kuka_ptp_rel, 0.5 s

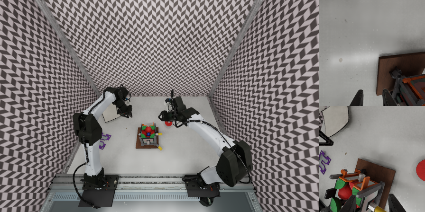R joints 27 89 73 -35 -19 23, 347 -69 203, 39 57 -73, 28 -82 -49, 39. L joints -13 125 117 -83 12 -15, 400 177 131, -6 -23 -97, 5 -97 22, 23. Camera -45 -55 799, 63 1 -77, 0 -100 -1

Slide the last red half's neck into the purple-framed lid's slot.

R: PTP_REL {A1 -4.35, A2 6.92, A3 7.17, A4 -7.85, A5 -3.47, A6 12.82}
R: GRIP(40.1)
L: PTP_REL {A1 6.50, A2 -6.14, A3 -9.27, A4 4.27, A5 -5.09, A6 -7.51}
L: GRIP(24.0)
